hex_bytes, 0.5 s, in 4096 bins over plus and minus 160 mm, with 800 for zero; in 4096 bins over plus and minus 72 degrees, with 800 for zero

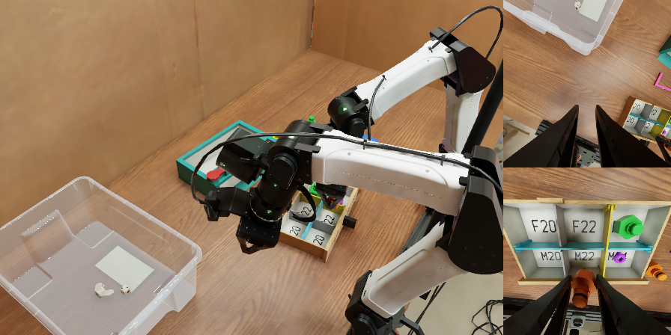R 191 698 673, 2 100 1, 45 -1 89, 34. L -5 586 458, -28 96 6, 17 -1 98, 24. Camera 779, 0 66 75, 100 0 0

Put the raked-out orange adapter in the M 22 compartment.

7E881793D8067FF801FFF800800800800800800BC4
